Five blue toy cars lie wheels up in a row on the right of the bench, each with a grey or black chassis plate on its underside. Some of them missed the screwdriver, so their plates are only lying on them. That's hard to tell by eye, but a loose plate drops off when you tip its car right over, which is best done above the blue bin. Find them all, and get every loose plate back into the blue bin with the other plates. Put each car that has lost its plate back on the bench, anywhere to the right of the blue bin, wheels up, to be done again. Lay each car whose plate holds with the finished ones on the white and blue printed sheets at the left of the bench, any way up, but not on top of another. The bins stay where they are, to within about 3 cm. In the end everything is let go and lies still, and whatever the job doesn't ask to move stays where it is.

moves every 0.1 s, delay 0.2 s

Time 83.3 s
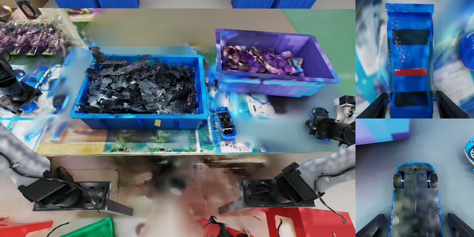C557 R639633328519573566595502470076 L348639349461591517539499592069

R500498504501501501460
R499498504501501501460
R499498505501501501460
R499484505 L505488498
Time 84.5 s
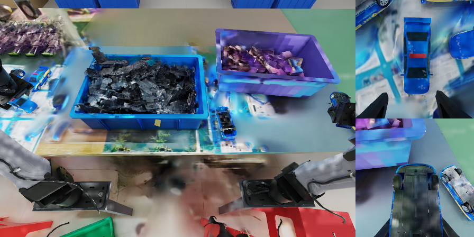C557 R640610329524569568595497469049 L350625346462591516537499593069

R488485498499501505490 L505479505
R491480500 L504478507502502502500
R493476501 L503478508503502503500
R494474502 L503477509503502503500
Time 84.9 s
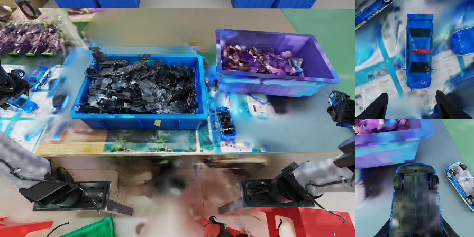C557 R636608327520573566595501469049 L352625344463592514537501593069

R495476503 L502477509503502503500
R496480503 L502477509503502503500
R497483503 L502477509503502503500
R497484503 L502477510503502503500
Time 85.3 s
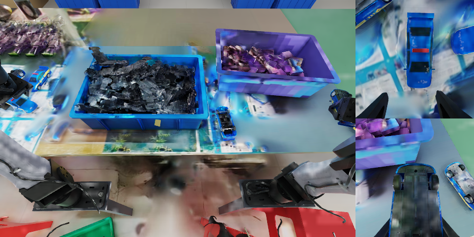C557 R635605326520573566595501469049 L352625344464592513537501593069

R498483503 L502477510504502503500
R498483503 L501480508504501503500
R498483504 L501483505503501503500
R498483504 L501483505503501503500
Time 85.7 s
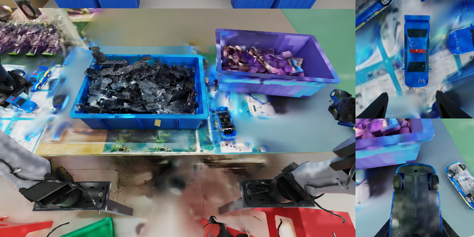C557 R635605326520573565595502469049 L352623345463592514538501593069

R498483504 L501483505503501502500
R498483504 L501483505503501502500
R498483504 L501484505503501502500
R498483504 L501484505503501502500
R498483504 L501483505503501502500
R499485503 L501483505503501502500
R499491501 L501483505503501502500
R499497500 L501484505503501502500
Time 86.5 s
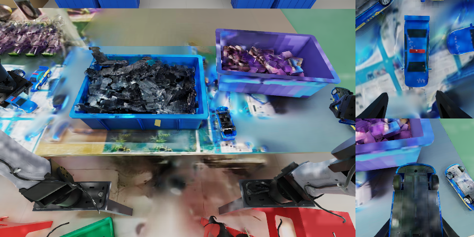C557 R635603327520572566595501469049 L352623345463592514538501593069

L501484505503501502500
L501485505502501502500
L501487505
L501489505
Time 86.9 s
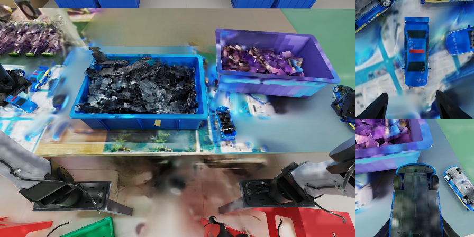C557 R634601327521572567595502469049 L352622345463592515538500593069

L501490504
L501491503
L501491504
L501491504
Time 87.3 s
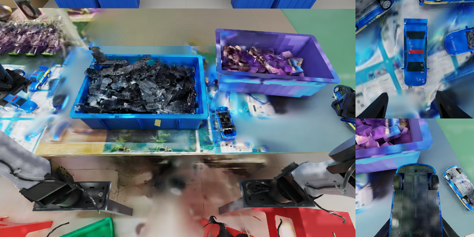C557 R634601327521572567595502468049 L352621345463592515538500593069

L501491504
L501491504
R485498502498500502490 L508487504504505503523
R470497503497500503490 L515485504507509503523
R467496502497501503490 L516487502507510503512
R464498499495503504490 L518491504508513502500
R463505496493505507490 L520494508510516502500
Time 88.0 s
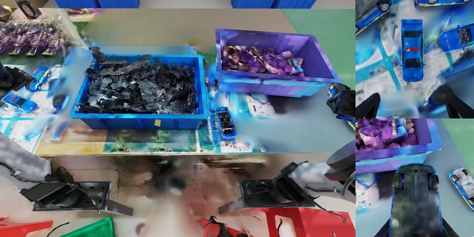C557 R629599329519572567596502471049 L355617345461590518541499591091

R459509496491505508490 L524495510511518502500
R458509495491506508490 L526491512512520502500
R459509494491507507490 L525487515514520503500
R462509494491507507490 L525488515514520503500
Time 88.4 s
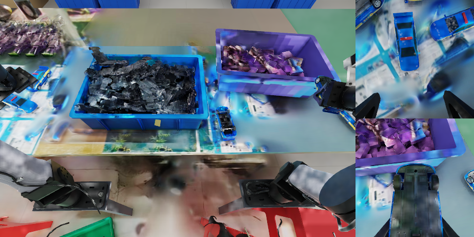C557 R616595332515574565596504473049 L361615344462588528551495586091

R464508494491508506490 L526489514513521502500
R465506495491509506490 L526489515513521502500
R467503496492509505490 L526489515513521503500
R470498498493510503490 L527489514514521503500
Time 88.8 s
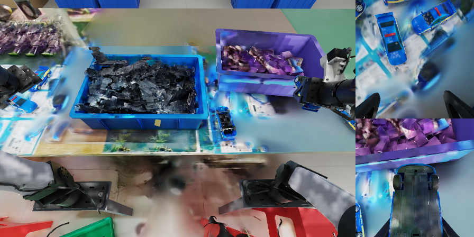C557 R600596333509579560596509474049 L367611345466584542564489576091

R471497499493510503490 L528488514514522503500
R471497500493510502490 L527486514514521503500
R471500500492510503490 L528485515515522503500
R470502501492511502490 L529486515515522503500
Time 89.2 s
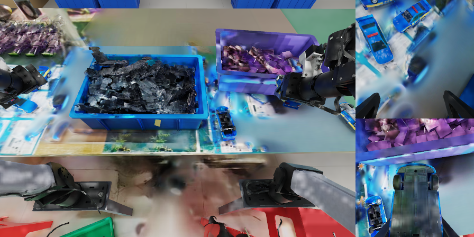C557 R585594334504583556596513474049 L375608346472579554576484563091

R471502501492511502490 L529487514514522503500
R471501502493510501490 L530486514514522503500
R472501503493510501490 L530484513515523503500
R472501503494510501490 L530484512515522503500
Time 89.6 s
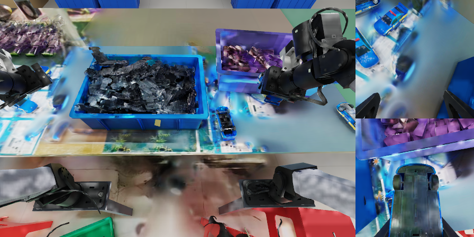C557 R571592335501586550595516472049 L382604347480573565585480548091

R471501504494510501490 L531484512515522503500
R470501504493509500490 L532484513515523503500
R470501504493508500490 L532484512515523503500
R470502504494508500490 L532485511515523503500
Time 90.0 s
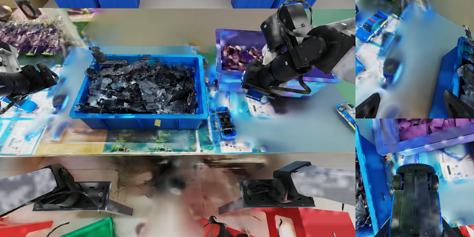C557 R557590336497589546593519469049 L389601349490566574592478531091

R470503503494508500490 L534485509516523503500
R470503504494507499490 L534485509516523504500
R469503505493507499490 L535486507516523504500
R468503505493506499490 L535486507516523504500
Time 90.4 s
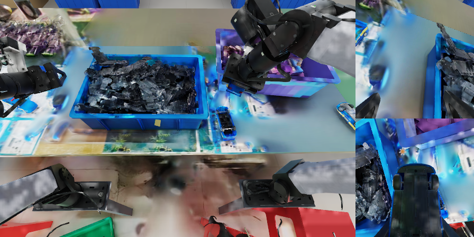C557 R543588337493591541591522466049 L397598350503559581597478513091

R469504504493506499490 L535487505516522503500
R469504503489506502490 L536488504516522503500
R469504503485506505490 L536488503516523503500
R471504503481506509490 L537488503516523504500
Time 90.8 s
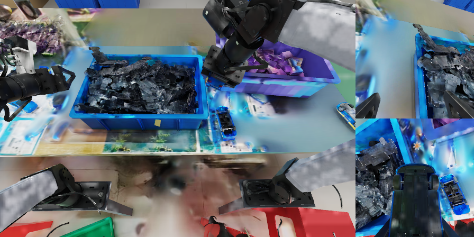C557 R529585340490592537589524463049 L406595351515552584598479495091

R473505499478504512490 L537488502517523504500
R476506497475504513490 L538489501517523504500
R477506497474504514490 L537488500517523503500
R477507498473504514490 L536487500517523503500
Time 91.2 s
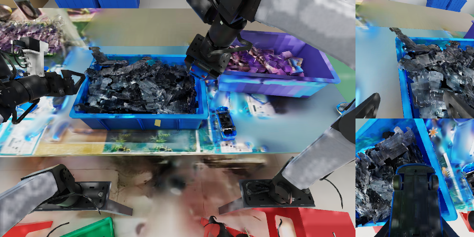C557 R518582343479594525584531456049 L416594351529544585596483476091

R476507496473503515490 L536487499517522503500
R475506495472502515490 L537488498517522504500
R474505496472502516490 L537488497517523504500
R475504497472503516490 L536488496518523503500
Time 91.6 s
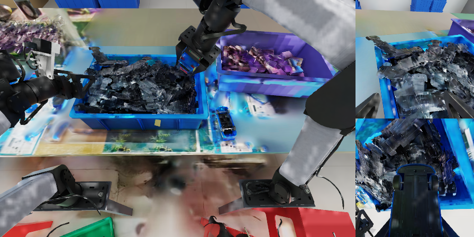C557 R510580346462592508577536447049 L425593351543537582590487459091

R476504496471503516490 L536489496517522503500
R478504496471503517490 L536491495517522503500
R479503496471503517490 L536491495516522503500
R480503496471503518490 L535494495515522502500
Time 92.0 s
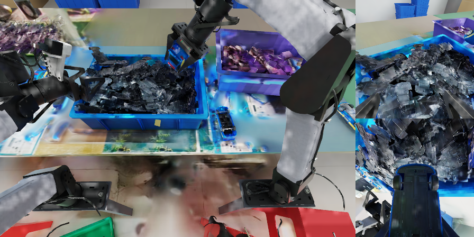C557 R501579347446584491569538438049 L436590351556530577582495443091

R480502498471502518490 L535495495515522502500
R479501500471502519490 L535496494515522502500
R479500502472503520490 L535495493515522503500
R485502502478502514490 L525496494513517502500
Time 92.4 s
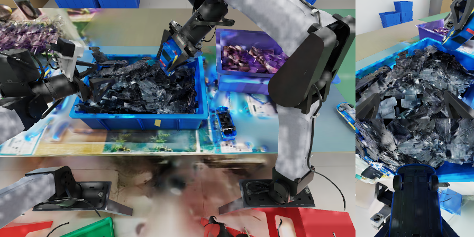C557 R495578347432569475561534428049 L446588351568523569571503429091

R485501504480502515490 L523496494512516502500
R485504505480502514490 L521495494512515501500
R486507507481502513490 L521496494511515501500
R487510508481502513490 L519496494510513501500
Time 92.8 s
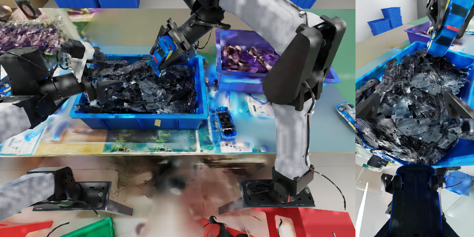C557 R491576347422553466555529421049 L453587350576520561561511421091

R488510509482502512490 L517495495510512501500
R489510509483502512490 L516495495509512500500
R491506508485502511490 L514495496509511500500
R493504507487501510490 L514494497509511500500
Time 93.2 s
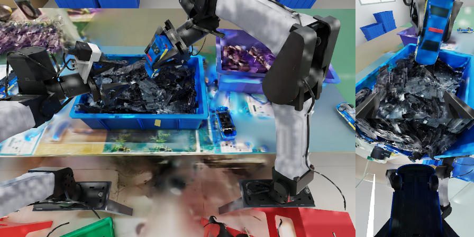C557 R486576347417539461550524417049 L458587349581519556554515417091

R494499506488501511490 L514492496509511500500
R495496505490501510490 L513492496509511500500
R498498503492500508490 L510491497509509500500
R500492501496500507490 L508491498508507499500
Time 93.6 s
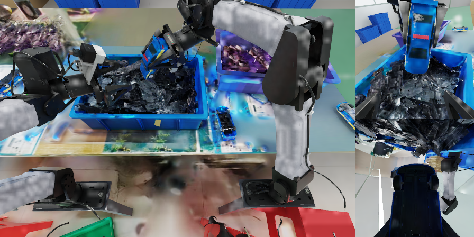C557 R483579349413529460546517413049 L461588348584518552549517415091

R502490499499499506490 L507492499507507499500
R504493498499499505490 L506492499507506499500
R504494497499499504490 L506493499506506499500
R504494497499499504490 L506492498506506499500
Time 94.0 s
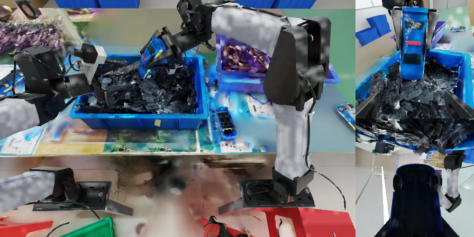C557 R482579350412525460545515412049 L462587348585518550547519414091

R505495497498498504490 L506493498506506499500
R505495497498498503490 L505493498506506499500
R505496496498498503490 L505493498506506499500
R505496497498499503490 L505493498506506499500
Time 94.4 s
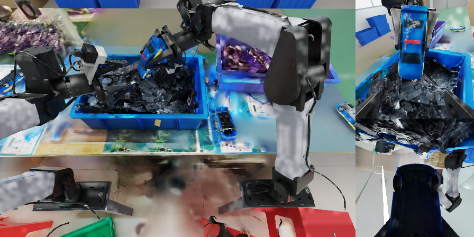C557 R482579350412524460544516412049 L462587348585518550547519414091

R505496497498499503490 L505493498506506499500
R505496497498499503490 L505493498506506499500
R505496497498499503490 L504493499505505499500
R505496497499499503490 L503494500504503500500
R505496497499499503490 L502495500503502500500
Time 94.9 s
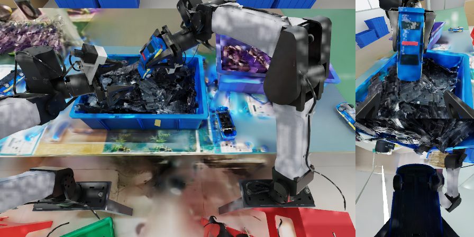C557 R482579350412524460544515412049 L463586348586516548545520413091

R505496497499498503490 L501497500
R505496497499498503490
R505496497499499503490
R505496497499499503490
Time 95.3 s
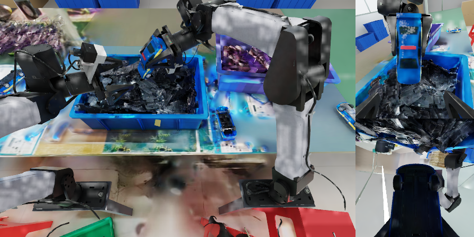C557 R482579350412524460544515412049 L463585348587515547543522413091

R505496497499499503490
R505496497499498503490
R505496497499498503490
R505496497499499503490
R505496497499499503490
R505496497498499503490
R503498498499499502490 L512503508
R501499499500500500490 L523505515501500499500
R501499499 L521504515
R502499500 L516502518501496498500
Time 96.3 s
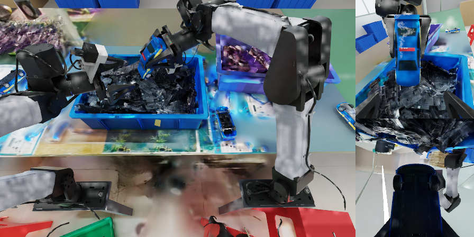C557 R482579350412524460544515412049 L466585348589514544540523412091

R503499501 L512496519502495498500
R503499501 L513497520501495498500
R502499501 L513499517500495498500
L509499515500494498500
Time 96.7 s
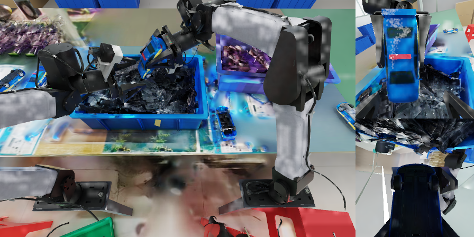C557 R482579350412525460544515412049 L473587352590514542538524410091

L505499513500494498500
L503499513500495498500
L503499512500495499500
L505500512499495499500
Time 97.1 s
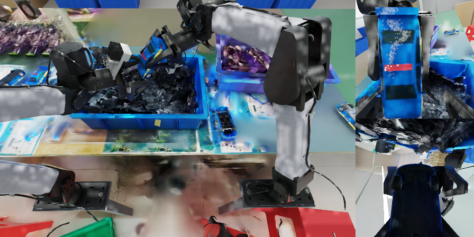C557 R482579350412525460544515412049 L478588354590512542538524411091

L505500510499496499500
L504501510499496499500
L500501509499495499500
L499500507499495499500
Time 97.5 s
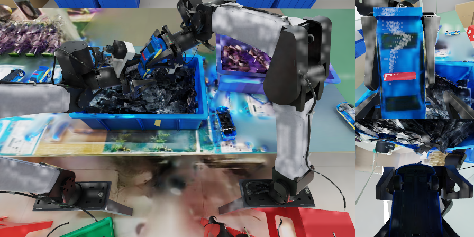C557 R482579350412525460544515412049 L480588356590512542538525411091

L498500506499495499500
L498500506498496499500
L498501505498496499500
L497501505498496499500
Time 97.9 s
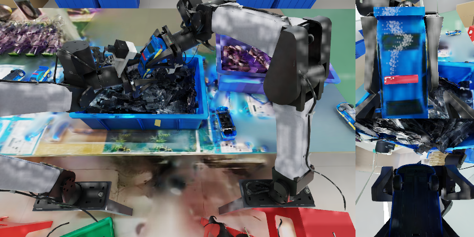C557 R482579350412525460544515412049 L480588357590511542539525411091

L497502505498496499500
L498502505498496499500
L497502505498496500500
L497503505498496500500
L498503505497496500500
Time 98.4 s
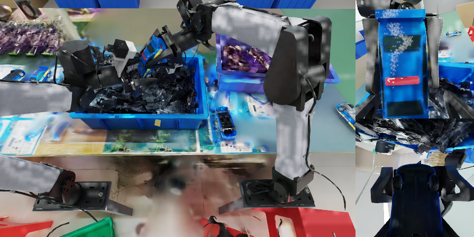C557 R482579350412525460544515412049 L480587357590511542539525411091

L498503505497496500500
L497503505497496500500
L497503505497496500500
L497503504497496500500
L497503504497496500500
L497503505497496500500
L497503504497496500500
L497503504497496500500
L497503504497496500500
L497503504497496500500
L497503504497496500500
L498503504497497500500
L498503503498497500500
L499503501
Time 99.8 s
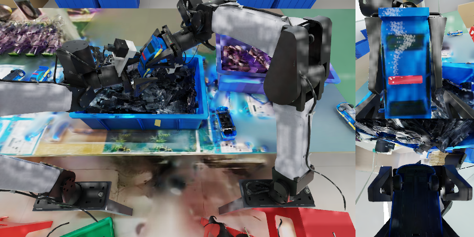C557 R482579350412524460544515412049 L480587357589511544540525412091

L499503501
L500503500
L500503499499500500460
L500503499499500500460
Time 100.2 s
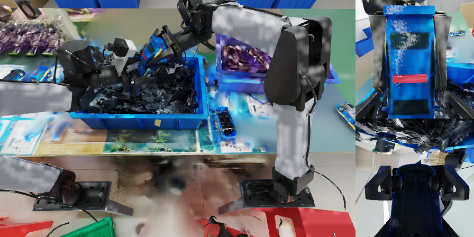C557 R482579350412524460544515412049 L480587358588511545542524413091

L500503499498500500460
L500503499499500500460
L500503499499500500460
L500503499499500500460
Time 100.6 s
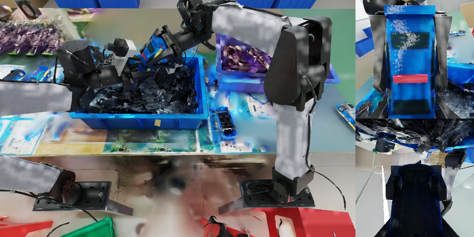C557 R482579350412524460544515412049 L480587358588511545542524413050

L500503499499500500460
R500500500500500500522 L500503499
R500500500500500500522 L500503499
R500500500500500500520 L500503499
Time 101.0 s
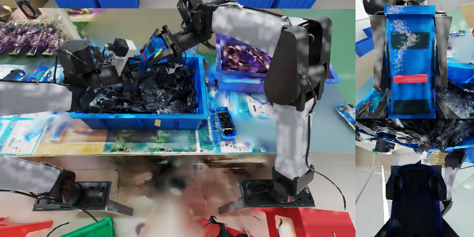C557 R482579350412524460544515412050 L480587358588511545542524413050

L500503499
R500502501 L500503499
R500502501 L500503499
R515503500504499497516 L489501494
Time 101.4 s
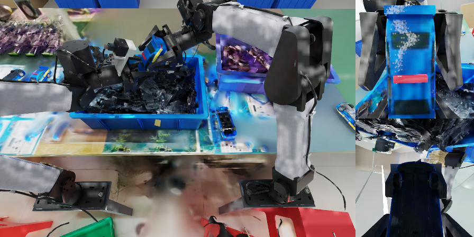C557 R482578350412524460544516412070 L480587358588511545542524412050

R530503499509498495516 L478500489498499500490
R542504499512497493508 L470499483
R535511498509497492500 L474494483
R534521489511495488500 L476493482498498499490
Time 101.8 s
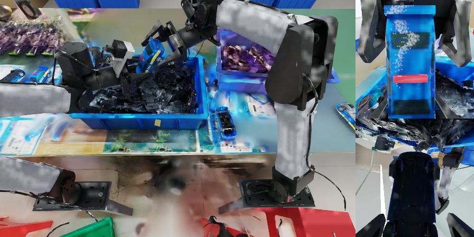C557 R487575350412526461545522413086 L476589358587512547544522413050

R534529481514493484500 L474498482495496499490
R539530478518492482500 L468502483491491498490
R544527475521492481500 L467502486489487497490
R547524476522492481500 L468504488487486497490
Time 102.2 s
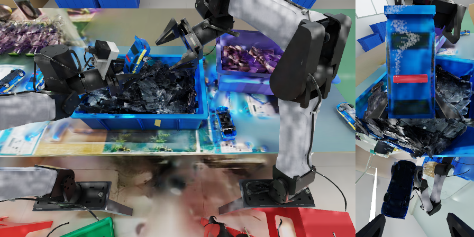C557 R497576349415537462550531419086 L467587355584512553550521416050

R547525477523492481500 L467507491485483497490
R546528480522492481500 L465509493484481497490
R546530481522492480500 L464512493483481497490
R547530483522492480500 L463513493483480497490
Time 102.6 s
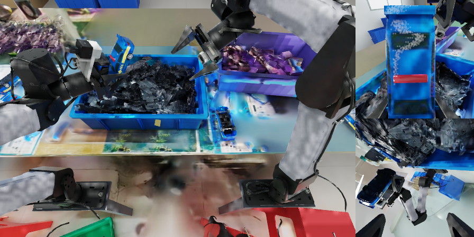C557 R510578342423556469559542431086 L457585351576514563562513423050

R547529485523492481500 L463514493483480496490
R534524493517493485500 L474513493487486497490
R535523499516494486500 L474512493487486497490
R539525502516494486500 L472511492487485497490
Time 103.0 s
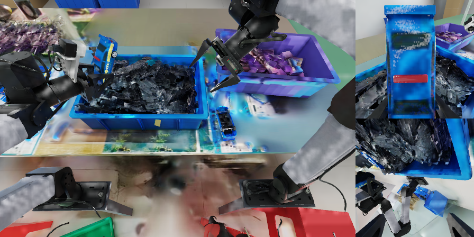C557 R524581334434572478569547445086 L446587350563520575576502435050

R539525501513495487500 L472508493488485498490
R541521503514495488500 L471504492489484498490
R543520504513495489500 L469501493489483498490
R540521504510495489500 L471496494491484498490
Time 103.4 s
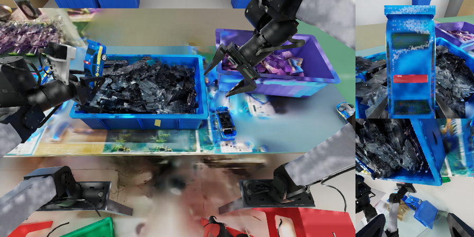C557 R534583333441579486575548454086 L438591348552528580585492448050

R542520503510495489500 L470493494492484498490
R543520501510494489500 L469494493491483498490
R540519499508494489500 L472494493492485498490
R542519499508494489500 L472494492492484498490
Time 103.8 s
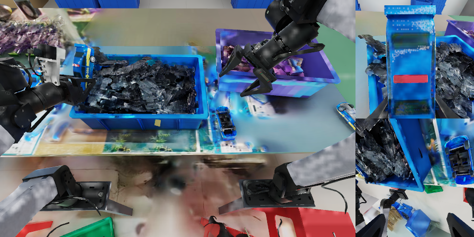C557 R546585333445583496578549461086 L428593347539537584592485464050

R544519498508493489500 L470494492491483498490
R541520496505494489500 L473494492493485498490
R542519496506493489500 L471493492492484498490
R543519495506493489500 L470496491491483498490
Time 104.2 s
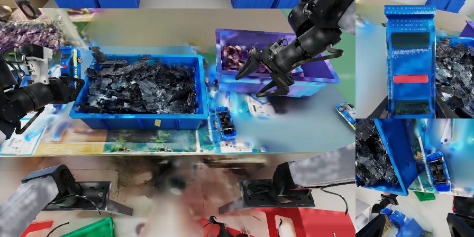C557 R558587334450586505581549468086 L419594345526545586596480481050

R540518494504494490500 L472495492492485498490
R541518495505493490500 L471498492491484498490
R542518495505492490500 L470502491490483498490
R539518494504493490500 L473501491491485498490
